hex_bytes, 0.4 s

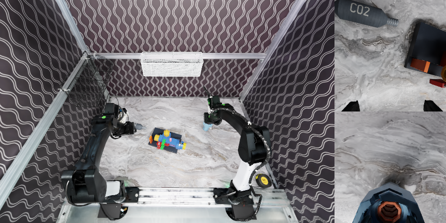R 280 786 532, 1 94 34, 100 0 -4, 33. L -221 702 406, 25 91 34, 97 -26 0, 65. Camera 890, 0 79 62, 100 0 0

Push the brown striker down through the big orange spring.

6C69F368480B8E8843A768008008008008008004D1
